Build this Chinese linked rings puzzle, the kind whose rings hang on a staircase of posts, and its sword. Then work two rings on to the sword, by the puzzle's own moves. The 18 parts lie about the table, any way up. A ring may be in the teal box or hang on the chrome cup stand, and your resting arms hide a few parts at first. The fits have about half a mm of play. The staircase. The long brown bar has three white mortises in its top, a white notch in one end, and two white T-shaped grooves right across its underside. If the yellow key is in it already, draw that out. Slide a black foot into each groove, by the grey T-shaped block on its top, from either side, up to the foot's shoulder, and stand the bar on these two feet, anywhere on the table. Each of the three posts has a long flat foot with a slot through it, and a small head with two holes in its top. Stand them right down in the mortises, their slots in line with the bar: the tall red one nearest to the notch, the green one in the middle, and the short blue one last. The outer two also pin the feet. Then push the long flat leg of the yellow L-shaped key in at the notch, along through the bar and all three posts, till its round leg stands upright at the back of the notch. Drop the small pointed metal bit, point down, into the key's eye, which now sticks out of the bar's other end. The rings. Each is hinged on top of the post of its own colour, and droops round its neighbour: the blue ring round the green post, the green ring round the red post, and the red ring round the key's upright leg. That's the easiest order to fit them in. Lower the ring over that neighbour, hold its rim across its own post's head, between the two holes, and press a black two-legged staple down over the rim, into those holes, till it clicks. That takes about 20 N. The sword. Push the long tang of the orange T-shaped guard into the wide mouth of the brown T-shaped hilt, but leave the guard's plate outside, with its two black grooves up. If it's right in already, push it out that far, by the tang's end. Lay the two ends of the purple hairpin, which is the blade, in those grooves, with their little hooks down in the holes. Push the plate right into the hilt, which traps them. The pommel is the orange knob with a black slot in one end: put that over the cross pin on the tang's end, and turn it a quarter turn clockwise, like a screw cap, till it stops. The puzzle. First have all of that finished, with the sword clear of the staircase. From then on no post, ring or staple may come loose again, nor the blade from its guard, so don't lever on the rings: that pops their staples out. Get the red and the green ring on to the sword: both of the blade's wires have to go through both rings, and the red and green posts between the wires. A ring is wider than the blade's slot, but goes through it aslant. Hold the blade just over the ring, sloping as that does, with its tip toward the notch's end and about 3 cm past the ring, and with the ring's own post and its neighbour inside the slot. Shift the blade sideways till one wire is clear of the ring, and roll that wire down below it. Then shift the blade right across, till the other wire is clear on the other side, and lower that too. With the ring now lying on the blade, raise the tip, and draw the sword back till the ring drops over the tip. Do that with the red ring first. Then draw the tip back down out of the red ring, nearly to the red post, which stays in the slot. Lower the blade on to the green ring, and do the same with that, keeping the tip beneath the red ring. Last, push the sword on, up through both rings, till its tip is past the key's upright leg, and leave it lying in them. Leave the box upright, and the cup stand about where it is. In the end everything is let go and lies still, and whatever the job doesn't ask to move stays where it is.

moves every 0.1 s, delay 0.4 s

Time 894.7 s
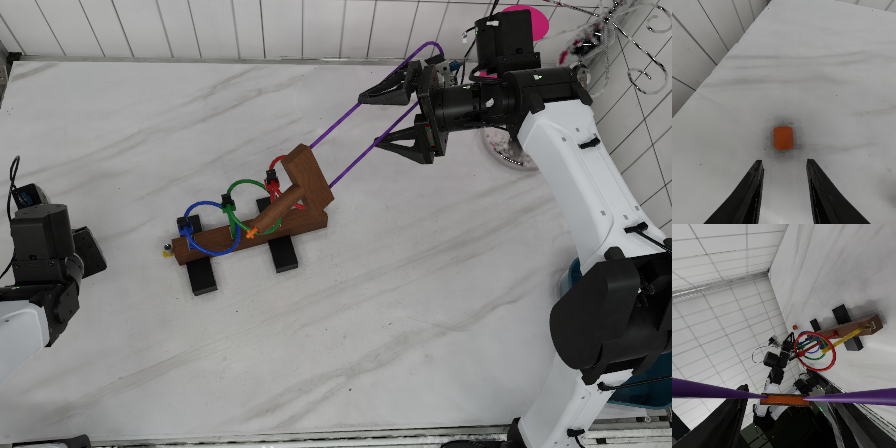C565 R522649355412545511540585466072 L407701329470573561590501544040

R500499495494497505490
R500499495495498504490
R500498496497499503490
R499498497
hold
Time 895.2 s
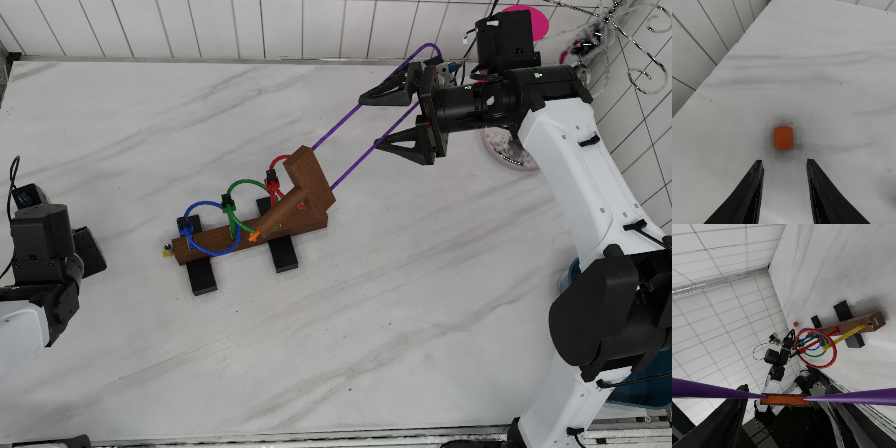C565 R522649354410544508538585465072 L407701329470573561590501544040

hold
hold
hold
L498508505
L497514508501499500500
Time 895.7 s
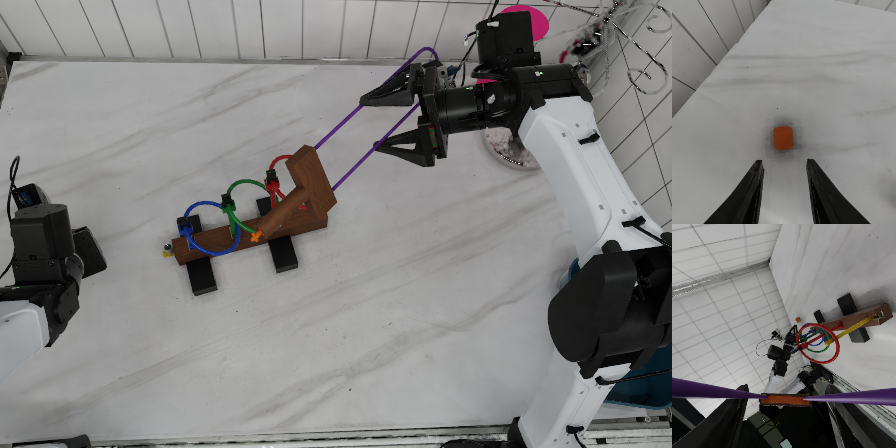C565 R522649353409541505536585463072 L407701329470573561590501544040

L496517510
L495513510502498500500
L495508510504498500500
R500498500 L495505509504498500500
R501498500 L494504508504498500500
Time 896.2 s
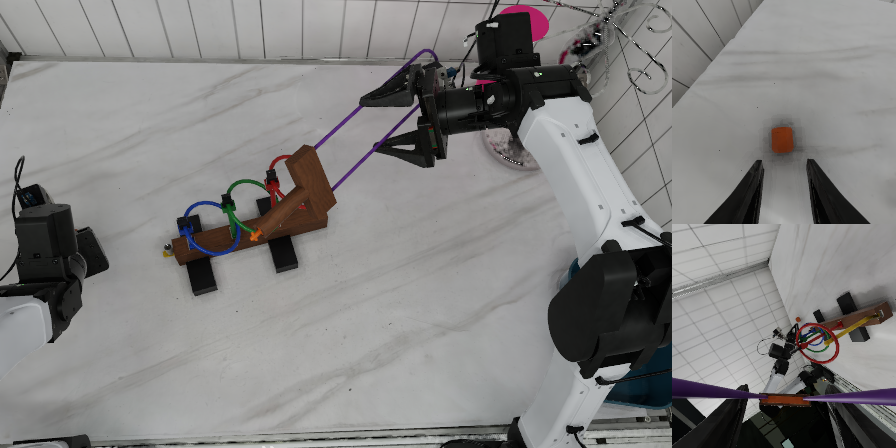C565 R522649353409541505536585461072 L407705330470574560590502543040

R501498499 L494503507504498500500
R501498499 L494504507504498500500
L495505507504499500500
R500498499 L496503505503499500500
L497502502
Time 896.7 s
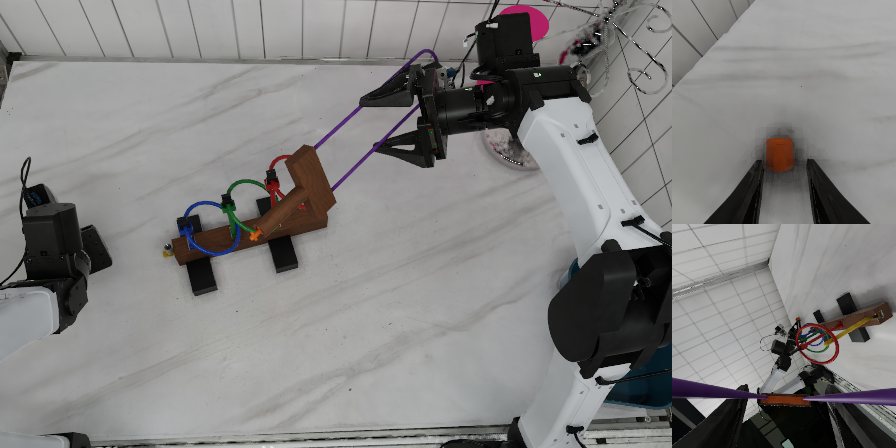C565 R522649353409541505536585462072 L406709333469573561590501544040

L498500500
L498500499
L498502498
L498502498
L499502497
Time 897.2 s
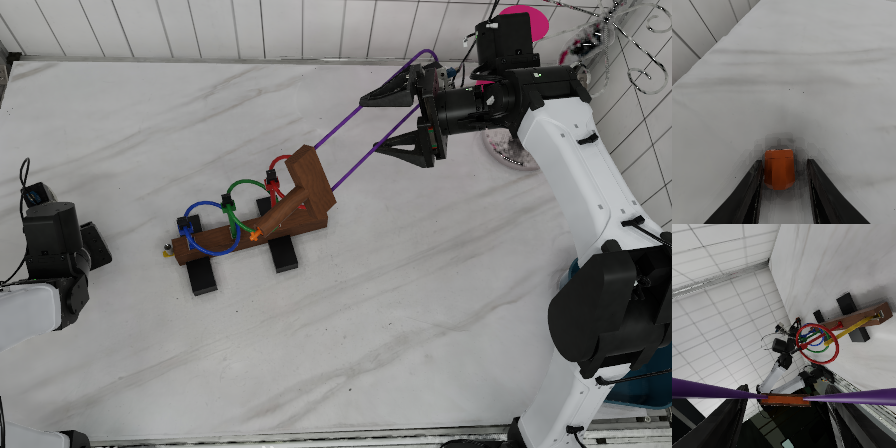C565 R522649353409541505536585462072 L405710335469571563589500545040

L499503497
L500503497
L500503497
L500503497
L500502498
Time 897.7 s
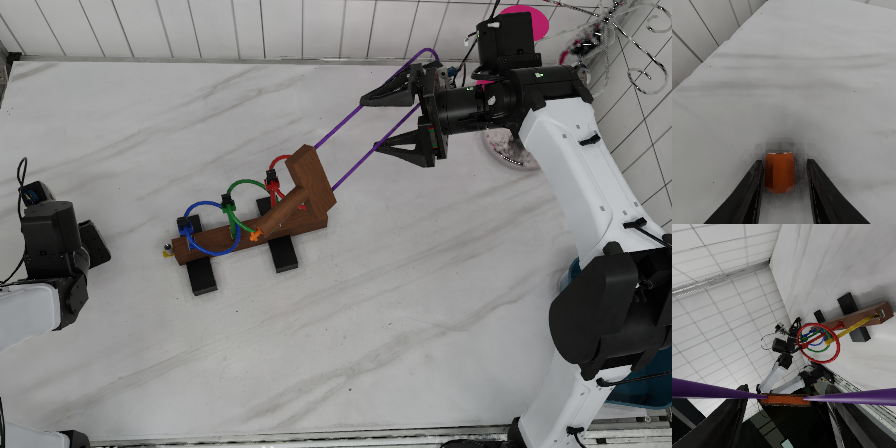C565 R522649353409541506536585462072 L405709336468570563589499546040

L500502499
hold
hold
hold
L500502500
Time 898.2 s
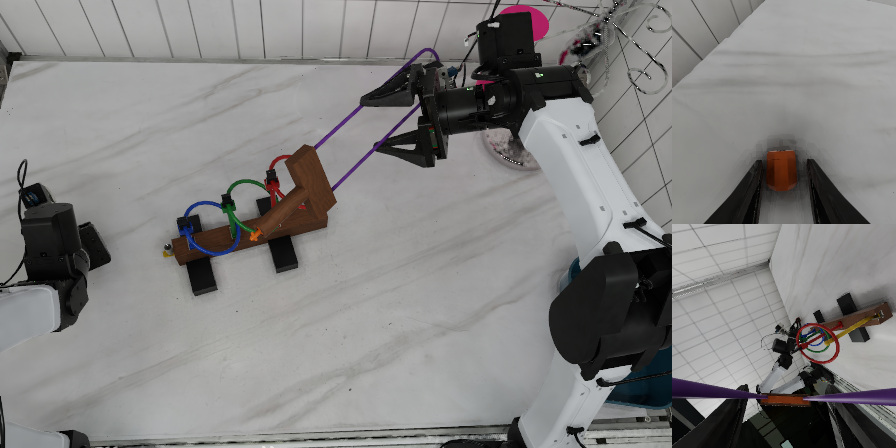C565 R523649353409541506536585462072 L405710335468571563589499546040

L500505500498500500500
L500508499
L500508500497500500500
L500504501
L500500502
L500498503
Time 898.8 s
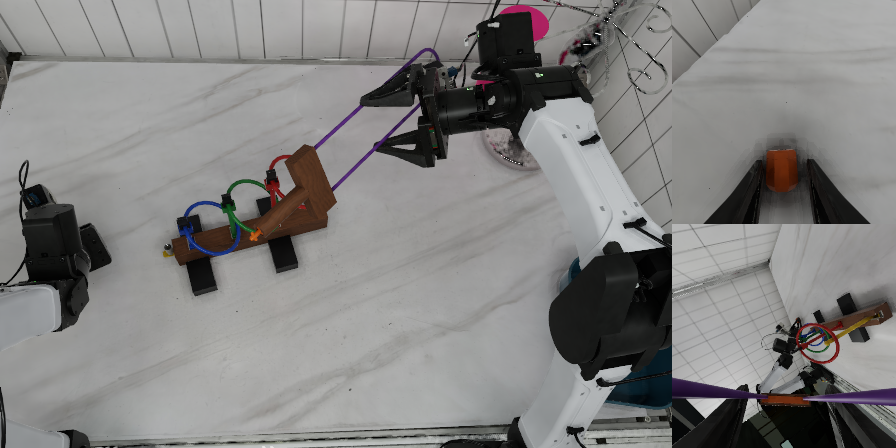C565 R523649353409541506536585462072 L405712335468572562589500546040

L500498502
L500498503
L500498503
L500498503
L500498502
L500499502
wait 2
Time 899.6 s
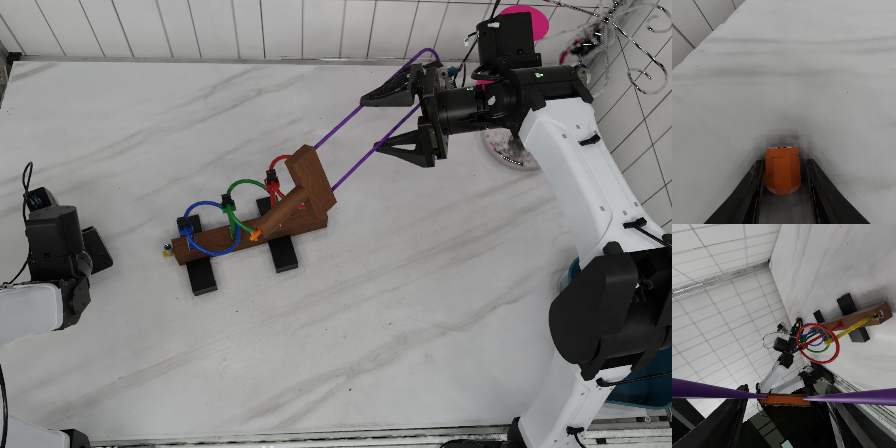C565 R523649353409541506536585462072 L405713334469573561589500546040

L500500499500500500474
L500500499500500500474
L500500499500500500486
L500500500500500500490
L500500500500500500490
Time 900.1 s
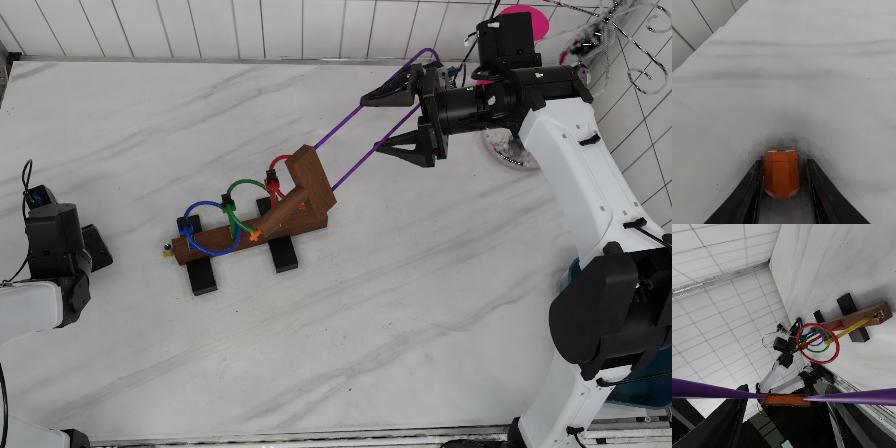C565 R523649353409541506536585462072 L405713335468573561589500546034

L500500500500500500490
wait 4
L500484500
L500468500
L508455489500505502490
L517447479502509503490
L523459468500513504490
L528476462496515504490
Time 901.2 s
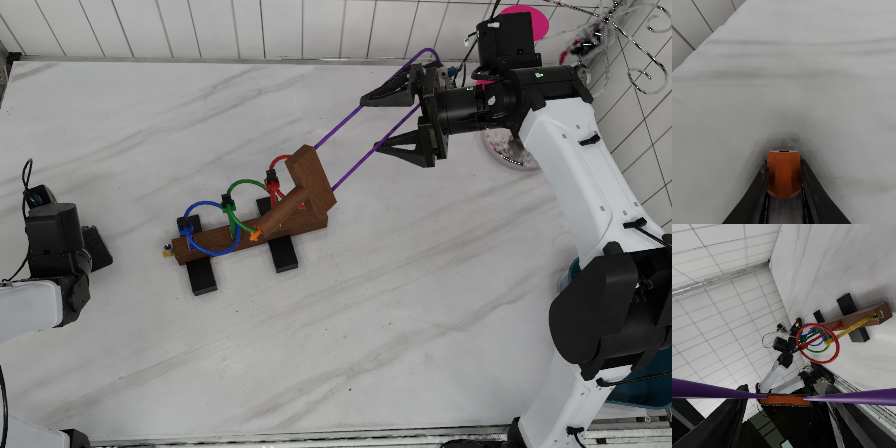C565 R523649353409541506536585462073 L405712335469574560589501546025

L528491457492516505490
L521501465492512504490
L527493462493515505490
L534484457494519506490
L543475451496523507490
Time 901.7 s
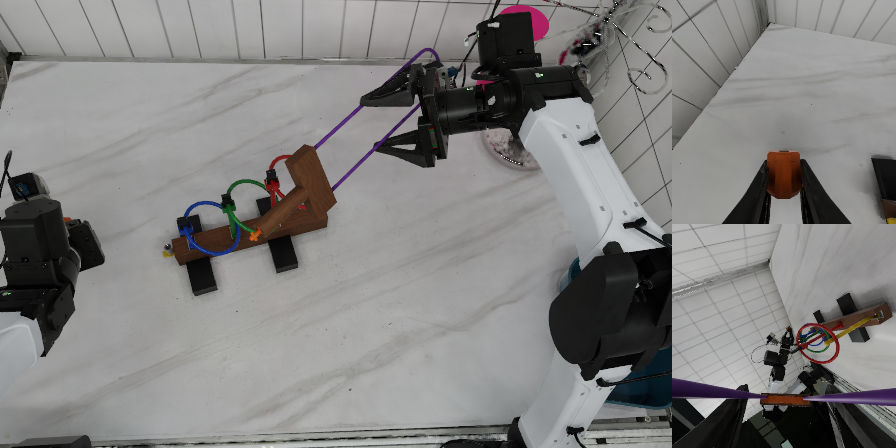C565 R523649353409541506536585462073 L411691329473568568593502536025

L544471450496524508490
L544472454494523509490
L543469460494522511490
L542467466495521511490
L540467471497520511490
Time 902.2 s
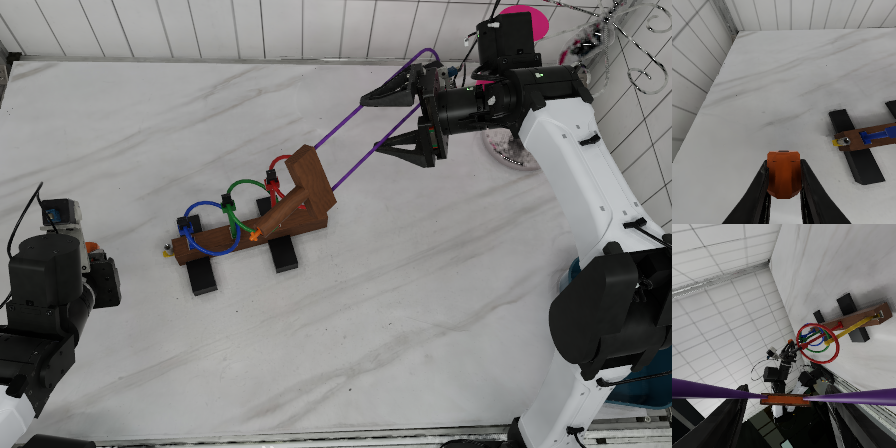C565 R523649353409541506536585462073 L426682316487567573599508511025

L540466479498519510490
L542466486498518510490
L545465493499519510490
L548463497500520509490
L544466500501519508490
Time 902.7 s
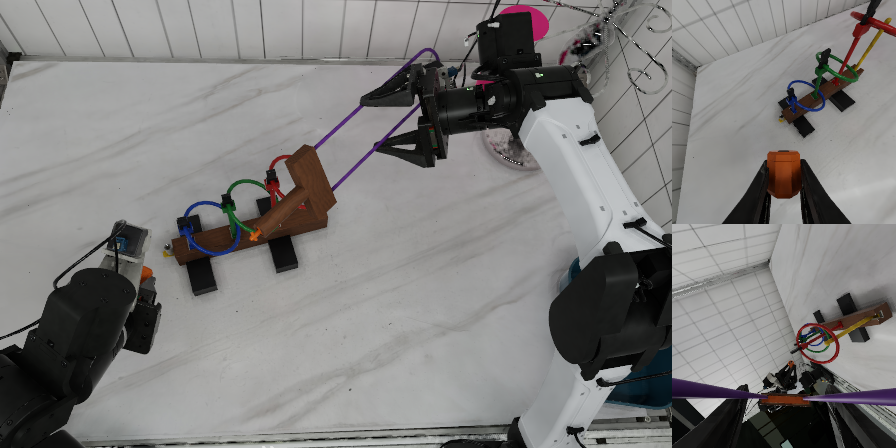C565 R523649353409541506536585462073 L450666304508569572594518472025

L539468500501518507490
L532474500501516506490
L528479499500515505490
L516489497500510504490
L508494496500507502490
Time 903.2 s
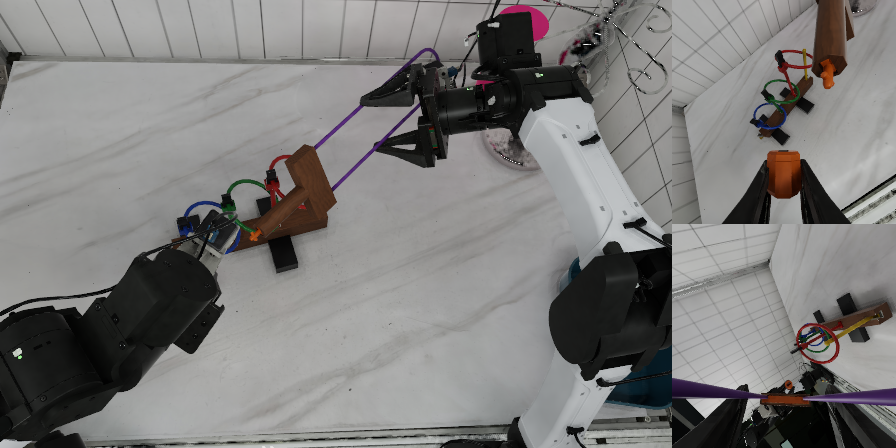C565 R523649353409541506536585462073 L471652304519572567581527448025

L502498495500504501490
L501497496
L501497497
L502497497
L501496498
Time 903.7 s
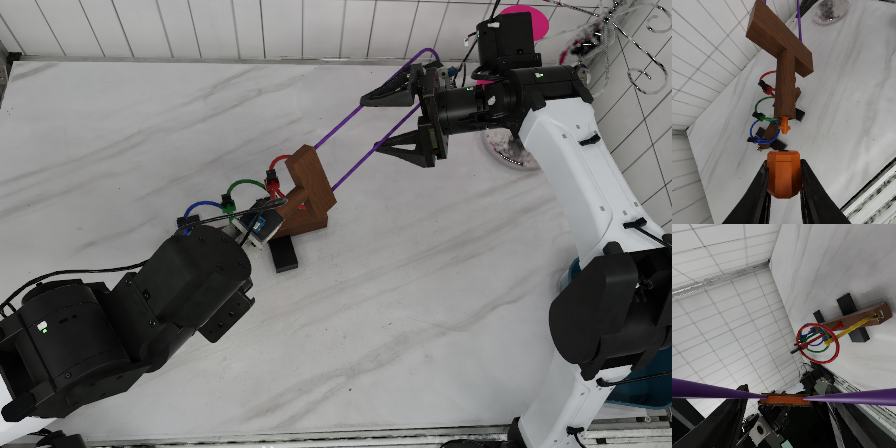C565 R523649353409541506536585462073 L480646305524573564572531438025

L501496498
L500496499
L500496499
L499497500
L499498500
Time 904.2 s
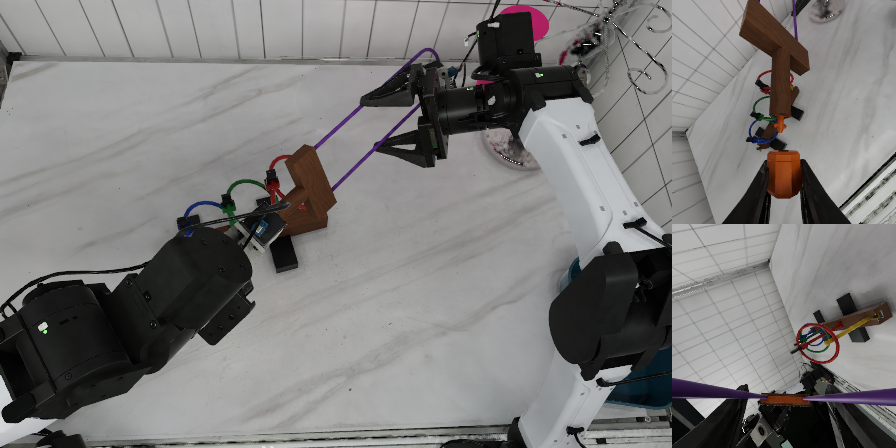C565 R523649353409541506536585462073 L480646305524574563571531436025

hold
hold
hold
L501501501494499494490
L501501502489499488490
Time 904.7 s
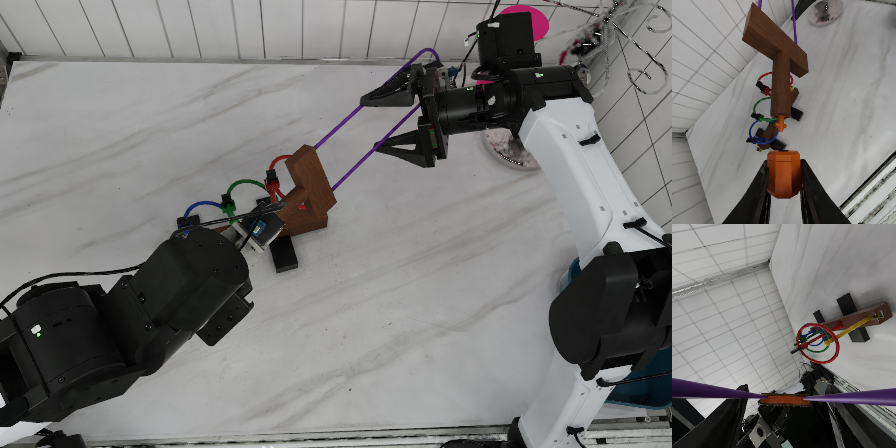C565 R523649353409541506536585462073 L480645305525573564571531436025

L501501502485498483490
L503501500483498480490
L507500498482499478490
L509499498482499477490
L510499498482499476490
L511499498482500475490
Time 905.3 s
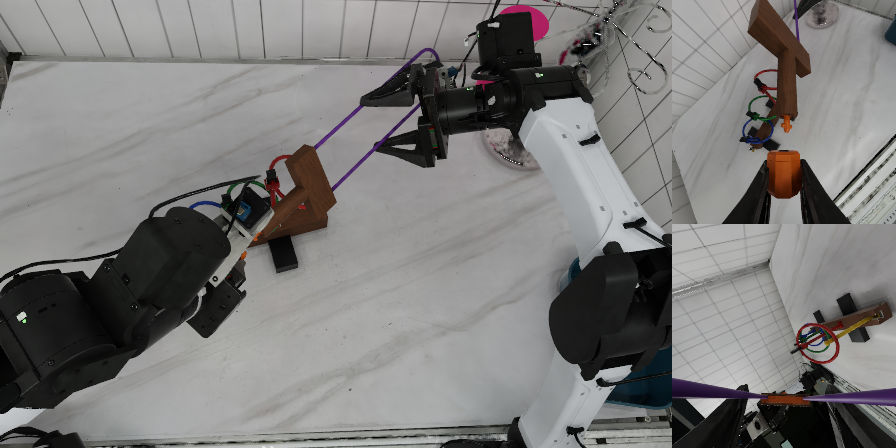C565 R523649353409541506536585462073 L479646306531576557574518435025

L510499498482500475490
L510502497481500476490
L511503497481501476490
L511503497481501476490
L510502497486501482490
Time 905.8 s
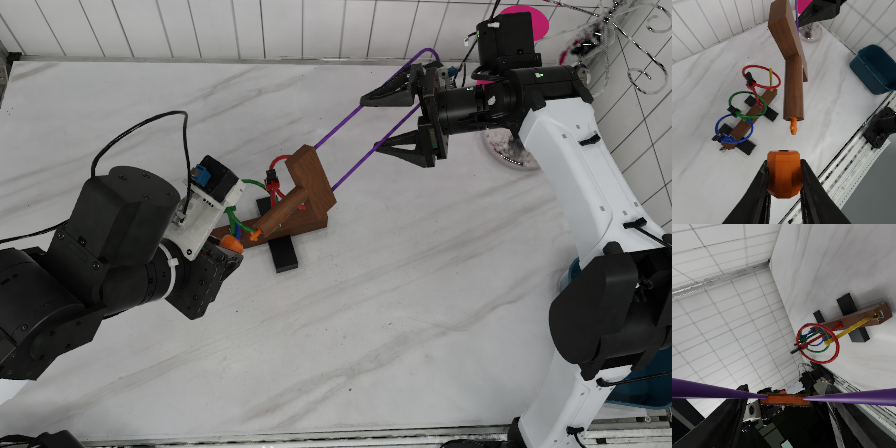C565 R523649353409541506536585462073 L479646306549575544578485439025

L509501497491502488490
L508501497495502493490
L506503499496501495490
L504504501497500497490
L503505502498500498490
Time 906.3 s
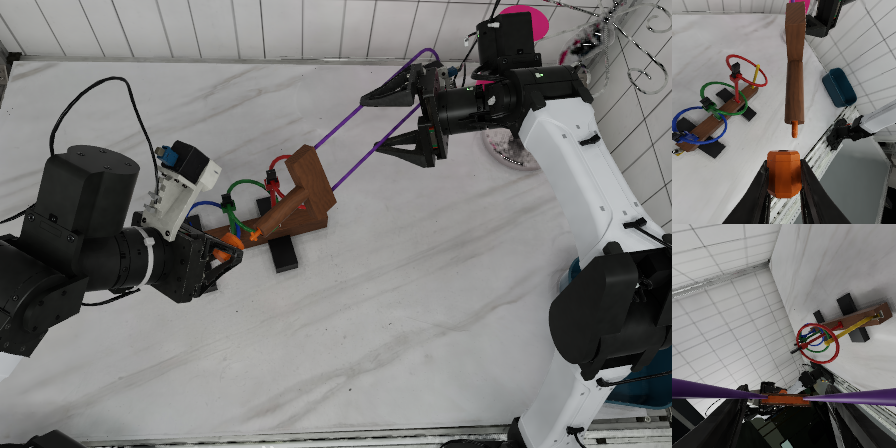C565 R523649353409541506536585462073 L480647306566568532572456446025

L502505502
L501504502
L500502502
hold
hold
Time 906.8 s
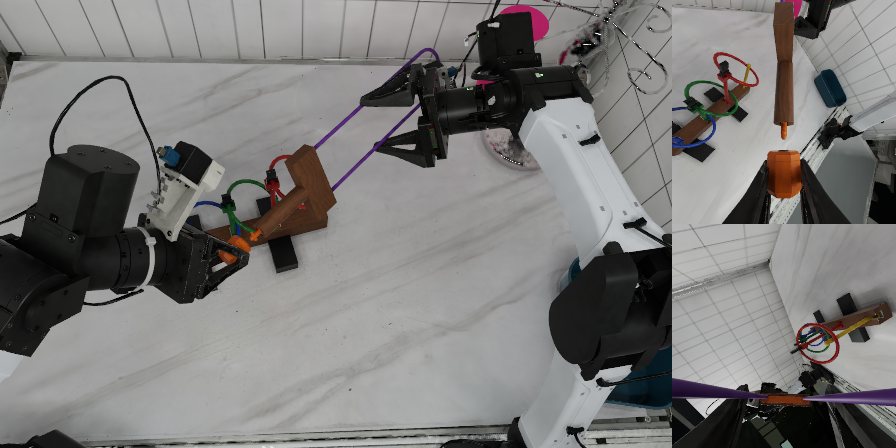C565 R523649353409541506536585462073 L482646305569566530569451446025

hold
hold
hold
hold
hold
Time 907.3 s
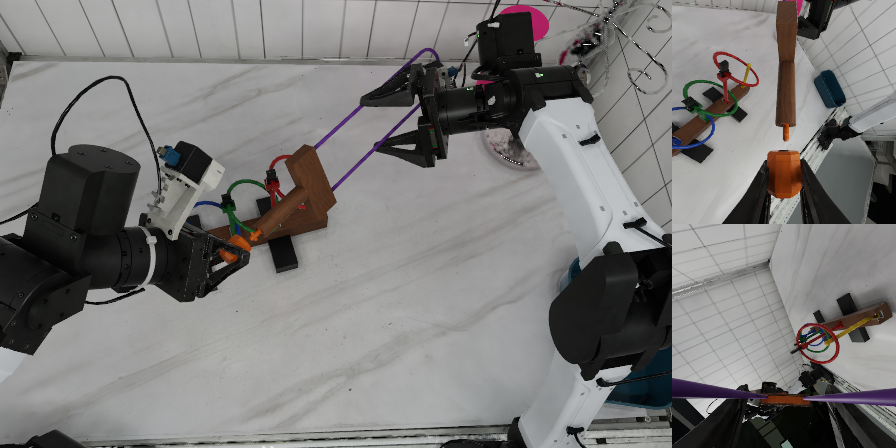C565 R523649353409541506536585462073 L482647306570565529569451447025

L501501499
L502501499499501500490
L503502499
L504502498
L503501498
L502500498
L502500498
L502500498
L502500498
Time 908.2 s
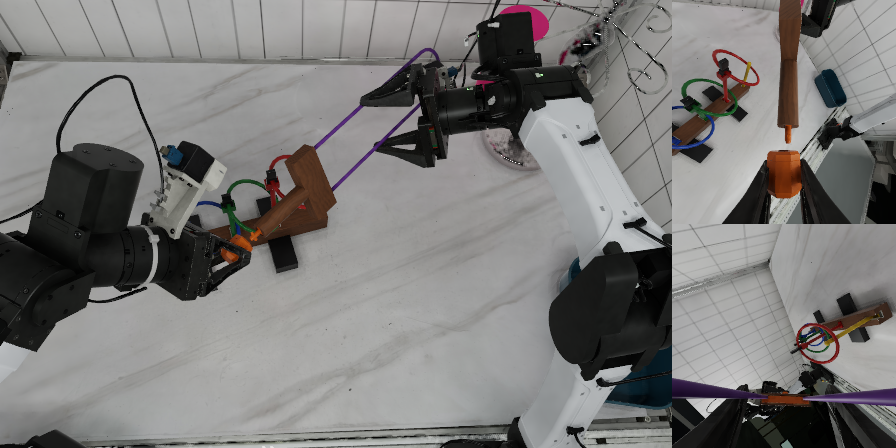C565 R523649353409541506536585462073 L482648306570566529569450447025

L502500498
hold
hold
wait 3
L500500499500501500490
hold
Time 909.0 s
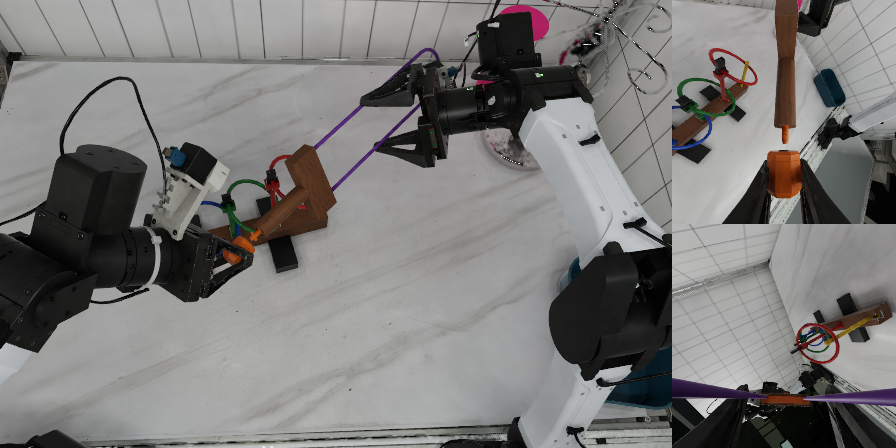C565 R523649353409541506536585462073 L483648305570566528568450447025

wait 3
R499500500
R498500499500499500490
R497500498
R497500498
R496500498501498500490
R495500498
R494500497
R493500497
R493500497500498500490
R493500497
R493500497
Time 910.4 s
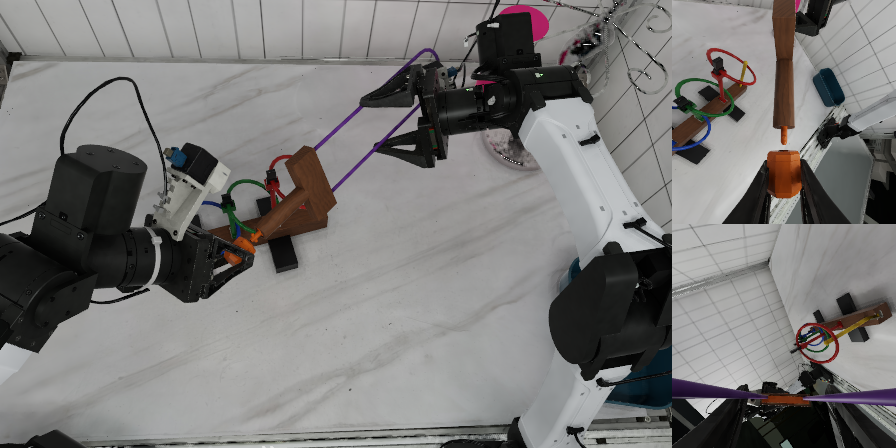C565 R522649353409541505536585462073 L483648305570565528568450446025

R493500497500498500490
R493500497
R493500497
R494500498
R495500498
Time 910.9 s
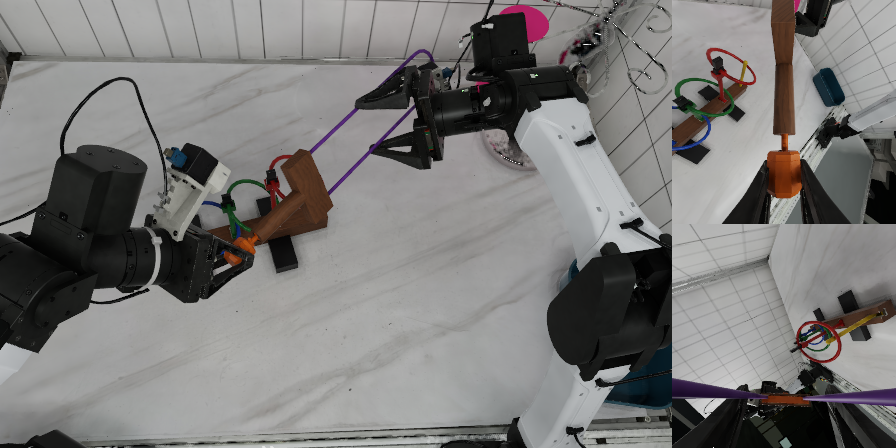C565 R521649352409541504537585463073 L483648305570566527568450446025

R496500499
R497500499
R497500499
R497500499
hold
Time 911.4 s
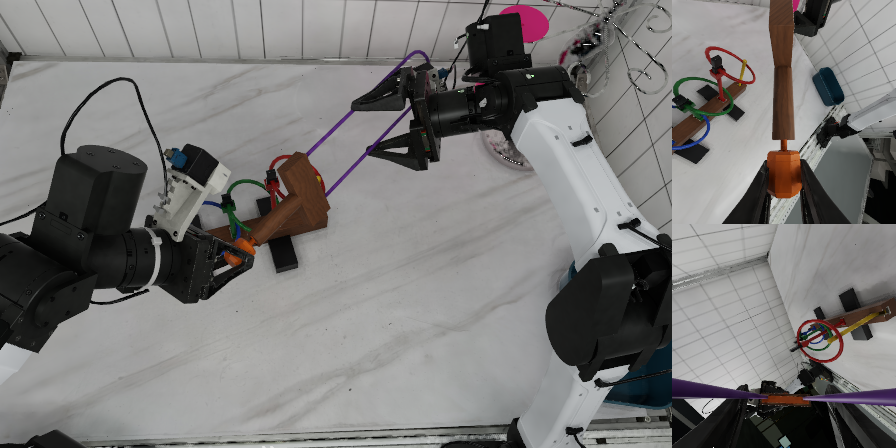C565 R520649351409541503537585463073 L483648305571566527567449446025

hold
hold
hold
hold
R500498499500499500490 L501499501
R500498498 L502499502502499500490
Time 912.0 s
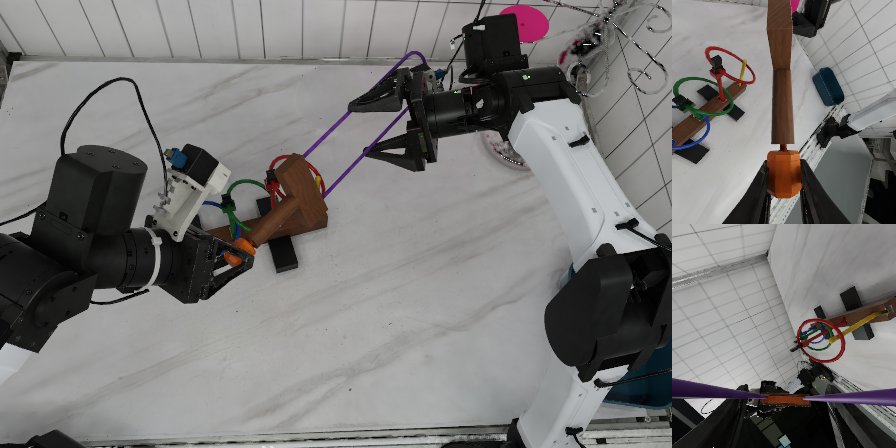C565 R519649351409541502538585463073 L483648305571566527567449446025

R499498497 L503499504
R498497497500498501490 L504498505503499499490
R497497496 L504498506503498498490
R497496495 L505498507503498498490
R496496495499498501490 L505499507504498498490
R496496494499497502490 L506499507503498498490
R496496494499497502490 L505499506503498497490
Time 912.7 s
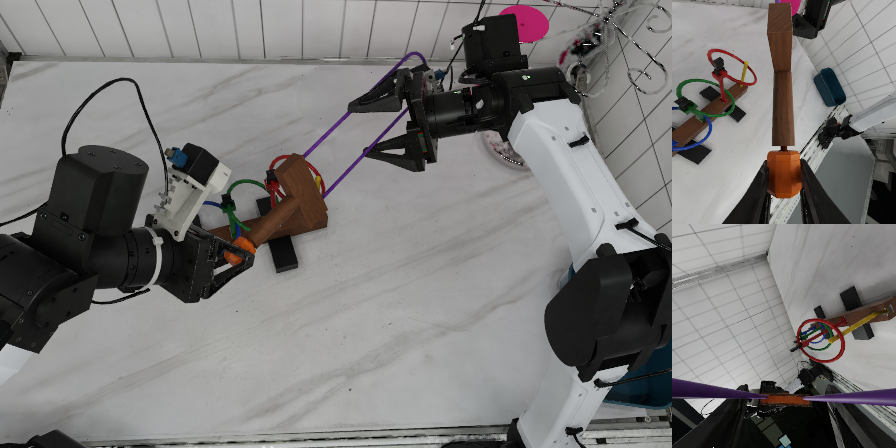C565 R519649351409541502538585463073 L483648306570566528568451446025

R496495494499497502490 L505497506503498497490
R496495494498497502490 L505497506504499497490
R496495494498497502490 L505496506504499497490
R496495494498497502490 L504496506504499497490
R496497494497498502490 L504496507504499497490
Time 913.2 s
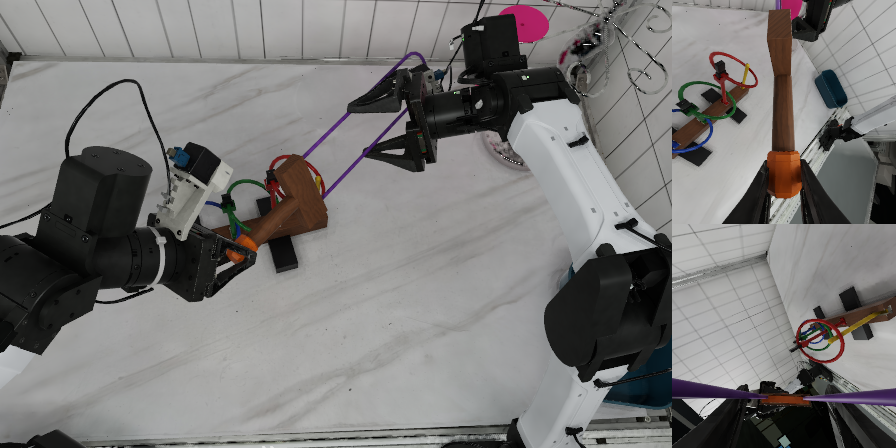C565 R519649351409542502538585464073 L484648306569566530569451446025

R496499494496498502490 L504497507503499498490
R497500495496498502490 L504497507503499498490
R496500495496498502490 L503497506503499498490
R496500495496498503490 L503497507503499499490
R496500495496498503490 L503496506503499499490
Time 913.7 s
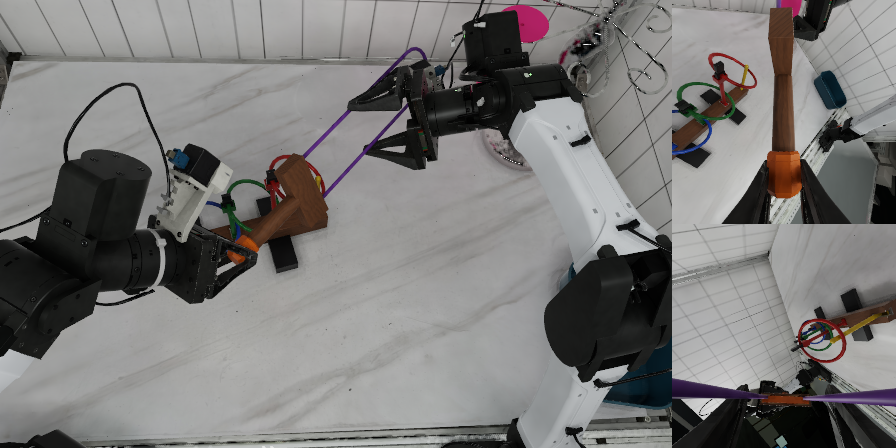C565 R519648351409542503538586466073 L484648306570565530568451446025

R496499494496498503490 L503496506
R496500494496498503490 L503496506
R496499494496498503490 L503496506507500504490
R496499494496498503490 L503496506512501509490
R496500494496499503490 L503496506516501514490
R495500494496499503490 L501494507518501516490
R495500493495499503490 L500494507519501518490
